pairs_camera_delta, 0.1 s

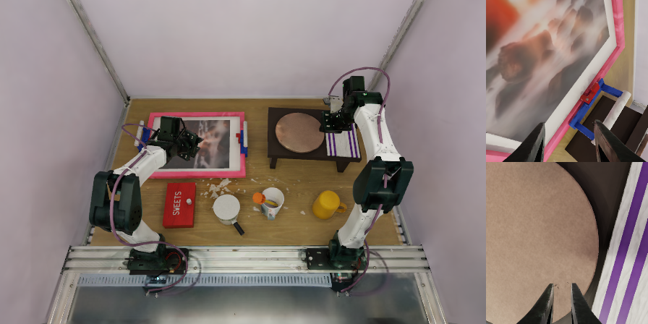R 291 -121 950, -25 17 95, 97 0 25, 6. L -168 -72 1011, 43 -13 89, 35 -89 -30, 28. Camera 950, 0 -51 -86

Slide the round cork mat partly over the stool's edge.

R: position x=+39 y=-5 z=+12 rotation rx=+0.1 ry=+3.7 rz=+9.2 grip=-6 | L: position x=+81 y=-33 z=-43 rotation rx=+16.9 ry=+18.8 rz=+4.7 grip=+3
